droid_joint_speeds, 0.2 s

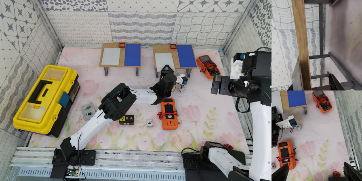R joints -6 58 81 -78 1 1, 226 -334 313, 56 -9 -82, -15 -99 1, 92. L joints -54 152 109 32 -47 83, 489 -150 92, 98 -11 -16, -16 3 -99, 44. Camera -143 -3 863, 53 3 -85, 3 -100 -2

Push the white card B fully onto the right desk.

[0.00, 0.00, 0.00, 0.00, 0.00, 0.00, 0.00, 0.05, 0.14, 0.29, -0.14, 0.04, 0.01, 0.53]
